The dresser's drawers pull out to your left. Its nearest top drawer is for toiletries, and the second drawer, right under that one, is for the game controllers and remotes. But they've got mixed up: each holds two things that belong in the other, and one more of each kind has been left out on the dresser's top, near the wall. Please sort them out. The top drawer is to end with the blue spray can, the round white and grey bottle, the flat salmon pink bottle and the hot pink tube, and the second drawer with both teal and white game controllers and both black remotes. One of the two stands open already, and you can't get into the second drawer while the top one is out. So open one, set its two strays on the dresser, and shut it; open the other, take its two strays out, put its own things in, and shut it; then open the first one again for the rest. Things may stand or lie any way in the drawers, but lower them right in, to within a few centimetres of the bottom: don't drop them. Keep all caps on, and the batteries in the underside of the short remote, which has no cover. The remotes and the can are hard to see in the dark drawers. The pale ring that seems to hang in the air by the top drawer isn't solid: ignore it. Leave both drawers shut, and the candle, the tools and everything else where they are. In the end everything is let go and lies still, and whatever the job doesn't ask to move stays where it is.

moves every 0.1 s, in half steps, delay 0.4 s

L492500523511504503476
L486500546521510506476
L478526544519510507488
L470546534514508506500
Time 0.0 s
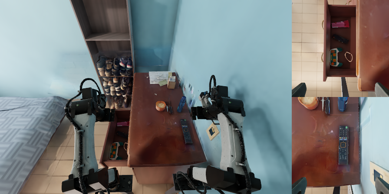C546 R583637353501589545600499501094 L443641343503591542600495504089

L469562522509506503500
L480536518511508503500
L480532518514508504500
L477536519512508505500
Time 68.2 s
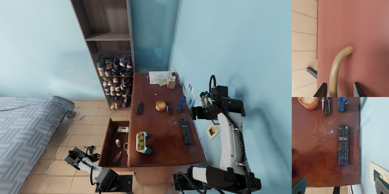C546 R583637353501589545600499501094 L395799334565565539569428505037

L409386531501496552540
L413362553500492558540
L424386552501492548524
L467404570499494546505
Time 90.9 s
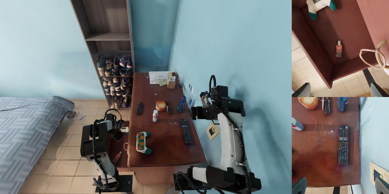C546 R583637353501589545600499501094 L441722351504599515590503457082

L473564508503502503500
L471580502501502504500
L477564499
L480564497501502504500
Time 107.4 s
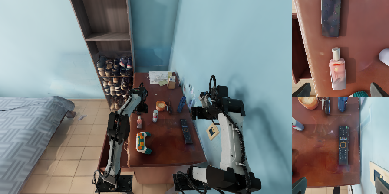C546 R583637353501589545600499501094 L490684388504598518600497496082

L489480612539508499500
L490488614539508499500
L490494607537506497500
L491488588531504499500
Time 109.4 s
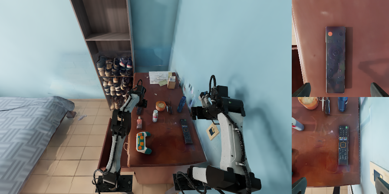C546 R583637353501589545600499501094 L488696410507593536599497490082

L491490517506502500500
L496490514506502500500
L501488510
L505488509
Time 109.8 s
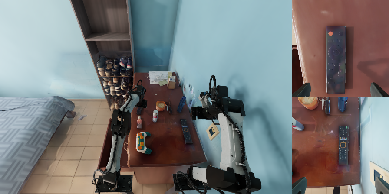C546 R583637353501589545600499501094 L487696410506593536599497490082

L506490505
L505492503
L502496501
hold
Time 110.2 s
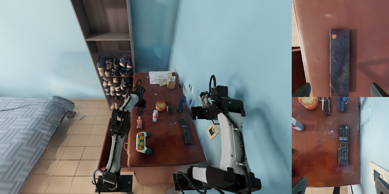C546 R583637353501589545600499501094 L486696412506593537599498489082

hold
hold
L503502495
L501502496
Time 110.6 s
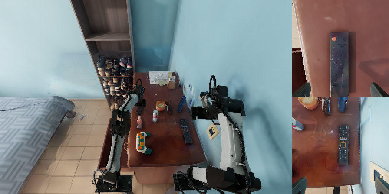C546 R583637353501589545600499501094 L486695413507592538599497489082

L499502496
L499502496
L499502496
L501502496
L502504514506500498500
L507504531513500496500
L506534536513500496500
L506566534510502497500
L504570520
L500584508494502502500
L496580501492502502500
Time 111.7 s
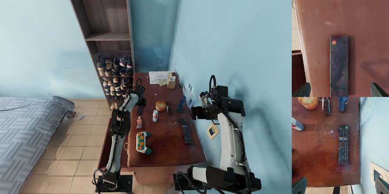C546 R583637353501589545600499501094 L487694416508590543599497489082

L496562501
L494554495494500502500
L494548493494500500500
L494536495496500499493
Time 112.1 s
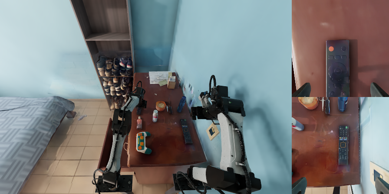C546 R583637353501589545600499501094 L487705417507591541599497489082

L494530495496500499493
L493526496496500501486
L493522498498500501486
L493520498498500501486
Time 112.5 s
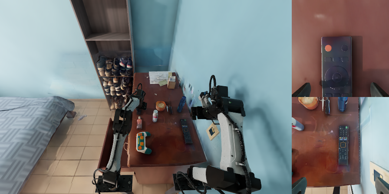C546 R583637353501589545600499501094 L487710417507592540599497488079

L495520497498500501486
L493518498498500501486
L493512498498500501486
L494512495496500501486
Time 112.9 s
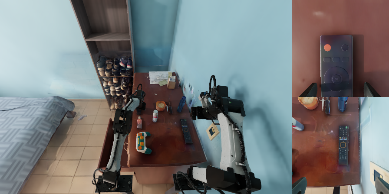C546 R583637353501589545600499501094 L487711417507592539599498488059

L496512493496500501486
L498512492496500501486
L500512492496500501493
L500512492496500499493
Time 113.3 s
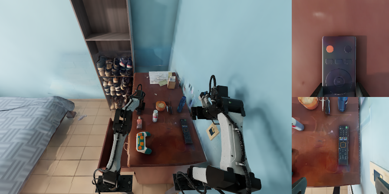C546 R583637353501589545600499501094 L487712417507591540599497488039

L500500492496500499493
L500488492
L498464492
L498442492
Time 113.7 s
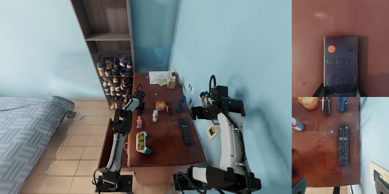C546 R583637353501589545600499501094 L487712417507591540599497488039

L498442494
L500448500
L502454506
L503454510
L505452515508500498490
L505452515508500498490
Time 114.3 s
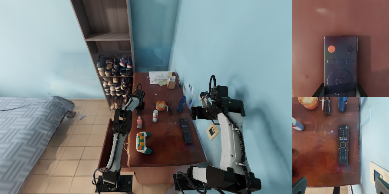C546 R583637353501589545600499501094 L486711415506593536599498489039

L505458515508500498490
L502474508
L502486499
L502490499
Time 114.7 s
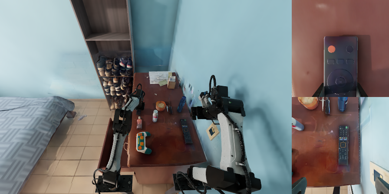C546 R583637353501589545600499501094 L486708415506593536599498489039

L501488502
L501488504
L503488503
L501488504
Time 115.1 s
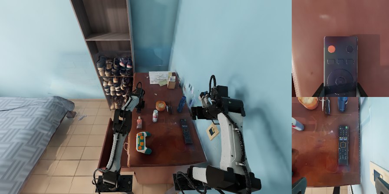C546 R583637353501589545600499501094 L486706416506593537599498489039

L501488504
L501490504
L501490504
L501490502
L501492502
L492482500504502499490
L482470501504506499490
L454462507510504499490
L431456514514502498490
L421456515518498497490
L418474512518498499490
L423494500515498500490
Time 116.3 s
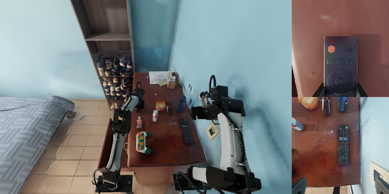C546 R583637353501589545600499501094 L484705417507592537599497487039

L425508493513498500490
L454504499511500501490
L457510496511498501490
L456518492513498500490
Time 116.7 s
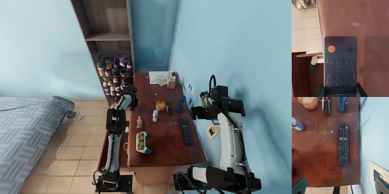C546 R583637353501589545600499501094 L469700417506590543600497492039

L444530481510496499490
L455520490510496499490
L456524492513494500490
L464532490513494500490
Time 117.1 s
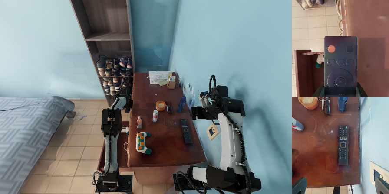C546 R583637353501589545600499501094 L460704414505590544600497494039

L461546480511494501490
L470532490511496501490
L469536488511492501490
L472542490513490500490
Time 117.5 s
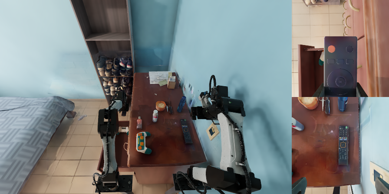C546 R583637353501589545600499501094 L451710410503590544600497499039

L469558480511488501490
L475544485509488502490
L471548488509486502490
L469558486509482502490
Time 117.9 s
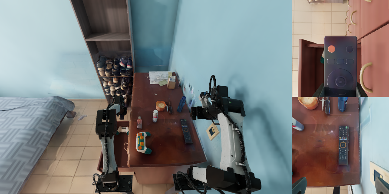C546 R583637353501589545600499501094 L445720405501589545600497504039

L465582473506480500490
L471576473502482501490
L471588471501482502490
L472600469499482502490
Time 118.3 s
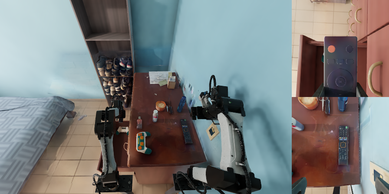C546 R583637353501589545600499501094 L442724403500588548600497507039

L469616457496480501490
L473602458494482502490
L473600458494482502490
L474596462499484502490
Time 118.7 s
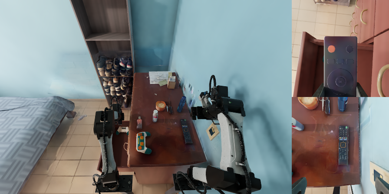C546 R583637353501589545600499501094 L439731401497586551599496513039

L471608457499482502490
L476596453495484504490
L477600450494484502490
L478596452497484503490
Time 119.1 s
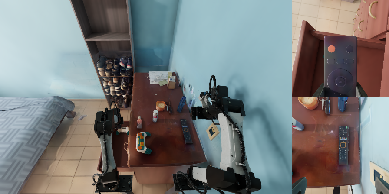C546 R583637353501589545600499501094 L435741397495587550598495518039

L475608449497484503490
L478594448494486502490
L480596445494486502490
L478594448496484501490
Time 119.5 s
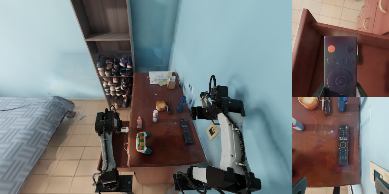C546 R583637353501589545600499501094 L432752394493587549597495523039

L477608444497484503490
L482592447494486502490
L481588449494486502490
L478582461499486502490
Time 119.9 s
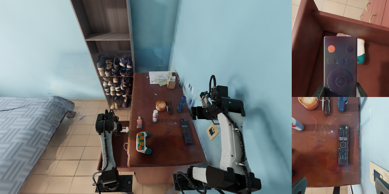C546 R583637353501589545600499501094 L429763390491587548596495527039

L475596459499486504490
L481582458497488503490
L483586451495488504490
L483586455497488503490
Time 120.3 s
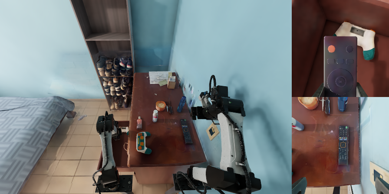C546 R583637353501589545600499501094 L427774384490589545595495531039

L479598456499488502490
L484582453497488503490
L490586447492488502490
L494588450492490502490
